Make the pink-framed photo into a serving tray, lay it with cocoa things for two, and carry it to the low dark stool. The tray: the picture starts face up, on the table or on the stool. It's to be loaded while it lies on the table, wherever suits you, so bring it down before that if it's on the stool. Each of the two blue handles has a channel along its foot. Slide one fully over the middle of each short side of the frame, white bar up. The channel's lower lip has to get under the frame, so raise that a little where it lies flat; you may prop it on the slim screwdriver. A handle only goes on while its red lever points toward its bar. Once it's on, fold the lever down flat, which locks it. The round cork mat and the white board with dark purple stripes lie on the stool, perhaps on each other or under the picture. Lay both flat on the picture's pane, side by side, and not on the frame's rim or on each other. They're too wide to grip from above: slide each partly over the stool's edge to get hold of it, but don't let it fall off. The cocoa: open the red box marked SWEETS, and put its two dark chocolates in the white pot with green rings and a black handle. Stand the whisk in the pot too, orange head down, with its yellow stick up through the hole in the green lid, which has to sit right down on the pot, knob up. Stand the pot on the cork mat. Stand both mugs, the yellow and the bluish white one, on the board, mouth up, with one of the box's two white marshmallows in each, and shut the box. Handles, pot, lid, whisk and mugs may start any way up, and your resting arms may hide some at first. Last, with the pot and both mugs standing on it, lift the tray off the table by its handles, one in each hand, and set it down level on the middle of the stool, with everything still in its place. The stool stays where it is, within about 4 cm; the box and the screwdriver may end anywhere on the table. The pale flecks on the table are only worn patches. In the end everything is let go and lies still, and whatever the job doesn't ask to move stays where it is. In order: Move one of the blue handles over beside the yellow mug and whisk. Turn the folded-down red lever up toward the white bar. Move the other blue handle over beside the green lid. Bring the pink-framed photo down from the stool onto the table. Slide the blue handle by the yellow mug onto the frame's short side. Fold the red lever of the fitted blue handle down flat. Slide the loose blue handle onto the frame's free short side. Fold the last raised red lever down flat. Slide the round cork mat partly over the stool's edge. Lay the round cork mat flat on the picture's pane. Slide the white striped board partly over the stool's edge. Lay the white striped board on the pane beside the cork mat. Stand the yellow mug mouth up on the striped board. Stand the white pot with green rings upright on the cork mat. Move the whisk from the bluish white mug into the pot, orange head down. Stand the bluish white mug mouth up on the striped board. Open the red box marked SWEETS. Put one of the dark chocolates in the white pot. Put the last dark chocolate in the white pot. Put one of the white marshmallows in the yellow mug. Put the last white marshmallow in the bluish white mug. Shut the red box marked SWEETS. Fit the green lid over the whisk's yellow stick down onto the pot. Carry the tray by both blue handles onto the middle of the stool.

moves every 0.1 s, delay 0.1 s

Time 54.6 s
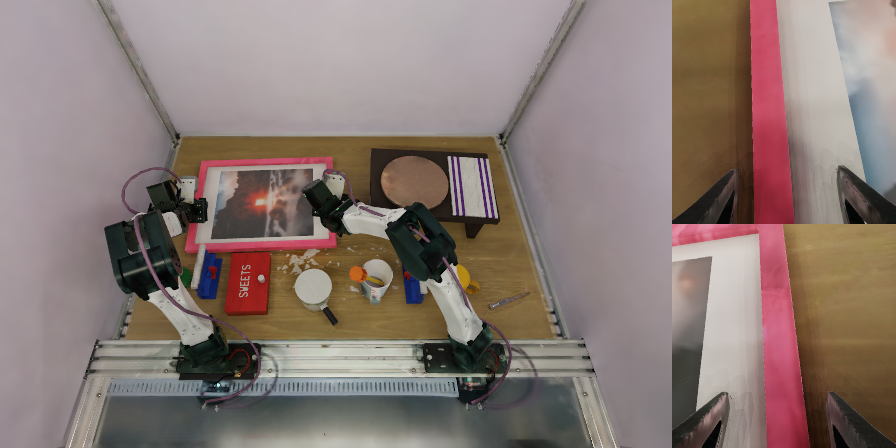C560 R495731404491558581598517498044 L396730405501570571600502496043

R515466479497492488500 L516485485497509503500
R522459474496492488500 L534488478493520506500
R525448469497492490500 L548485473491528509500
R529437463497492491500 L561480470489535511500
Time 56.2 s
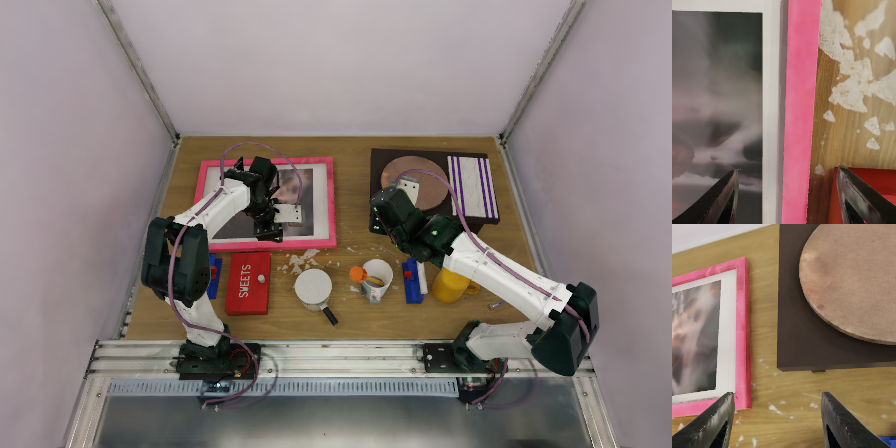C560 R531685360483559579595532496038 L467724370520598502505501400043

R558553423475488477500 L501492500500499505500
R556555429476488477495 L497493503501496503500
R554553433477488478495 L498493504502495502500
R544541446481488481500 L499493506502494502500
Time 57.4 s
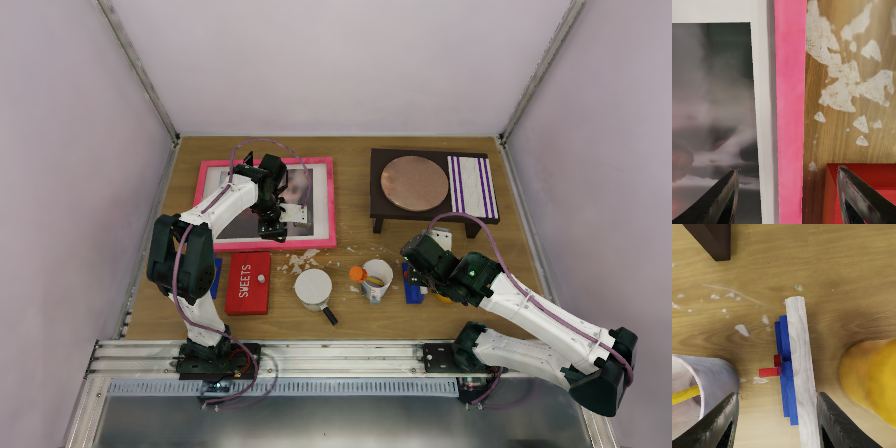C560 R552703334492580560598516491034 L468723369515599500504499400043

R511507487494489489500
R509506491496491491500
R506505495497493492500
R504502498499495495500
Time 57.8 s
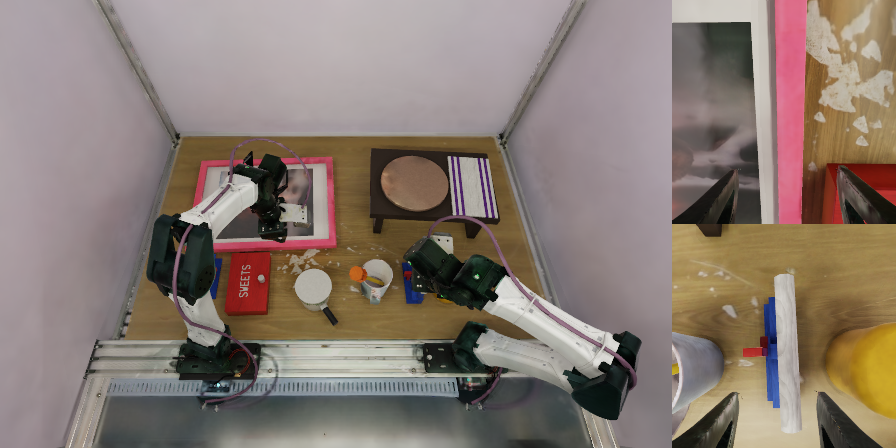C560 R555705330493583556599511497034 L468723369515599500504499400043

R501501500499497497500
R500499501
R499498502
R499498502
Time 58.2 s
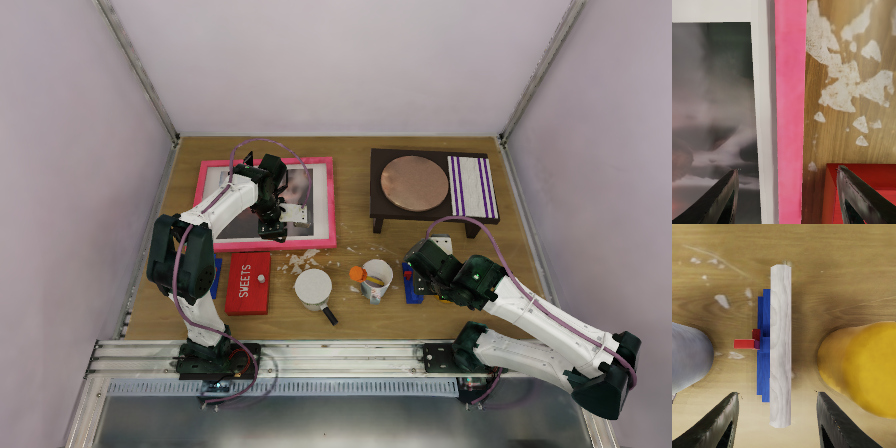C560 R556705329494584554600507501034 L468723369515599500504499400043

R499498502
R499498502
R499498502
R499498502
R499498502
R499498502
R495499507503500502500 L502504503502501499500
R491501512504498504500 L504510507504501499500
R492510517505498503500 L503524504503501499500
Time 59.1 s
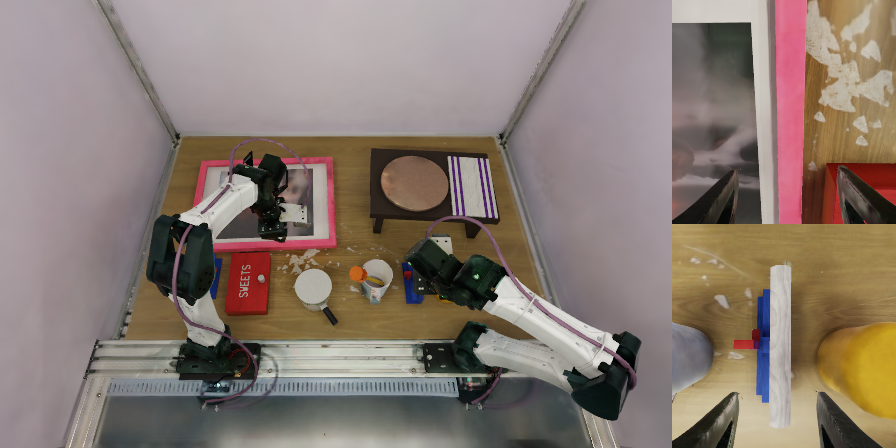C560 R555705330493583555600507501034 L468722369515599500504500400043

R495521520504499502500 L502537500501501500500
R498530519 L502540499
R498531518501498499500 L504536501
R496526516 L505533504
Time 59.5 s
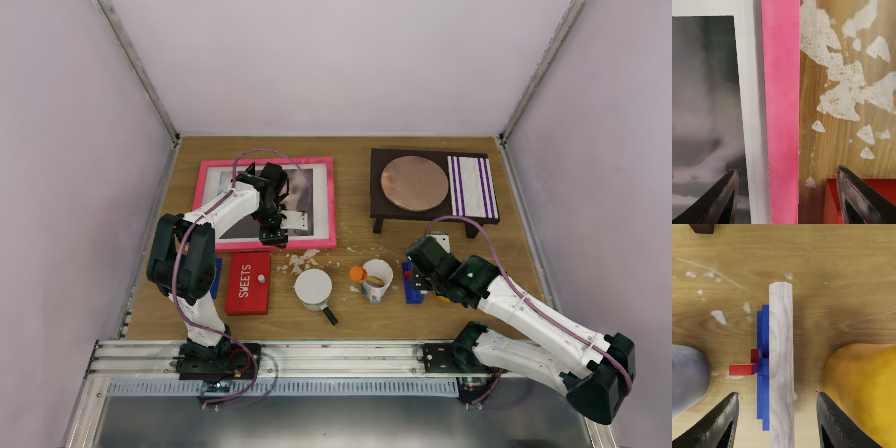C560 R555711335493582557600508500034 L468729368515599501503500400044

R496522514501498500500 L504533502499500501500
R497516510 L502531501
R498512507 L501527499497500501500
R498508504 L500522499497500501500
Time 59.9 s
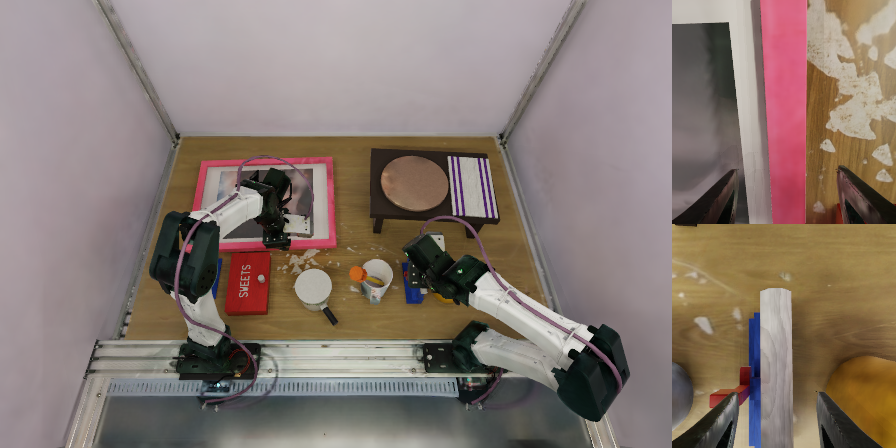C560 R556718338495583556600507499034 L469734369516599502502502400044

R498505502 L499519498497499501500
R498503501 L499518498497499501500
R499503500 L499517498497499502500
R499504500 L499517497496499502500
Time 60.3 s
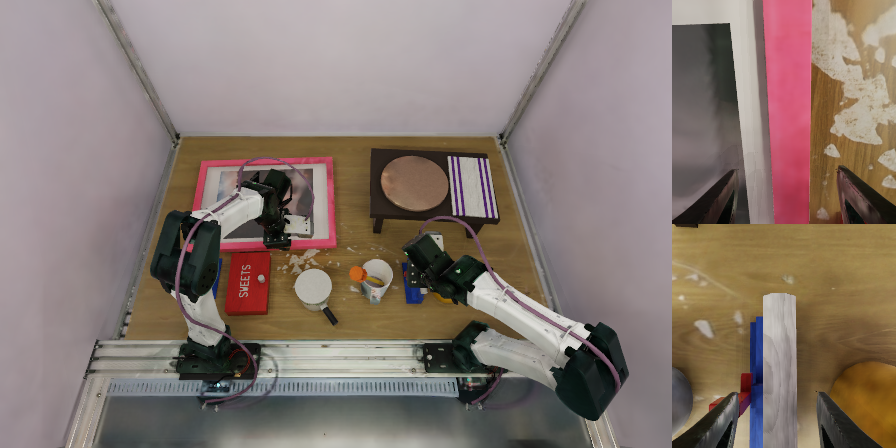C560 R555718339494583556600507500034 L470734369516599503502502400044

R500504500 L499517497496499502500
R500503500500499499495 L498516497497500502495
R500502500500499500495 L499510498498500501495
R500500500500500500490 L499503499500500500490
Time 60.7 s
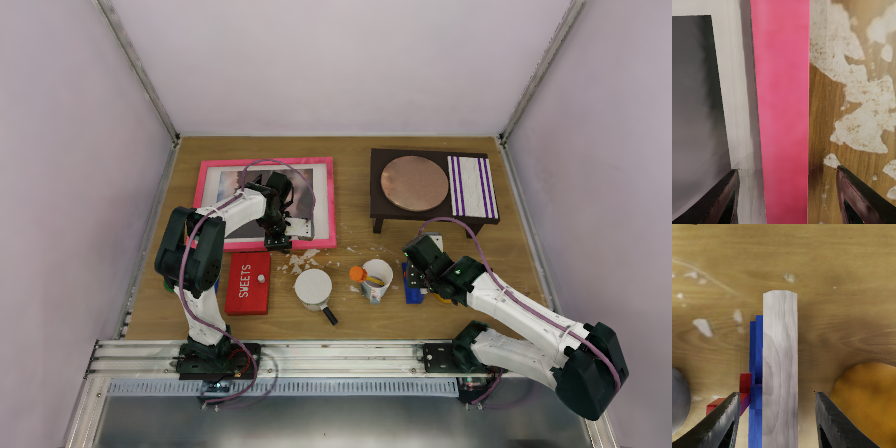C560 R555719339494583556600507501029 L470738369515599500502500400039

R500500500500500500490 L499503498499500501490
R500500500500500500490 L498503497499500501490
R500500500500500500490 L498503496498500501490
R500500500500500500490 L498503495498500501490
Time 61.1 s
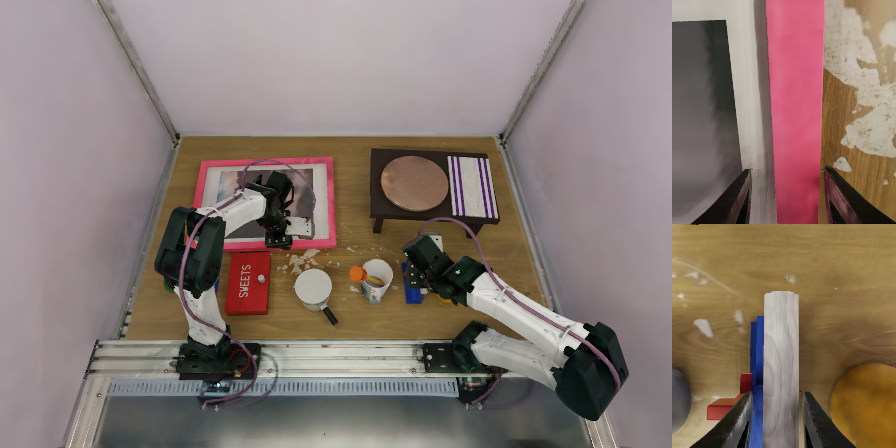C560 R555719339493582556600507501016 L470738369515599502502501400027

R500500500500500500492 L498503496498499501490
R500500500500500500495 L498503498499499501490
R500500499500500500495 L498503499499499501490
R500500500500500500505 L498503499499499501495
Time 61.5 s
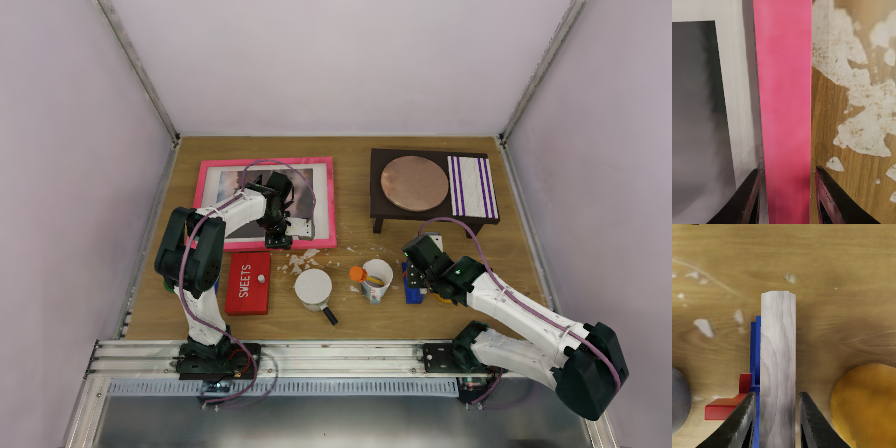C560 R555719339493582556600507501016 L470738369516599501502500400021

L498503499499499501495
L498503499499499501495
L498503499499499501505
L498503499
L498503499
L498503499
L498503499
L498503499
L498503499
L498503499
L498503499
L498503499
L498503499
L498503499
R502499498499500499490 L498502498498500501490
R503498497 L497501496
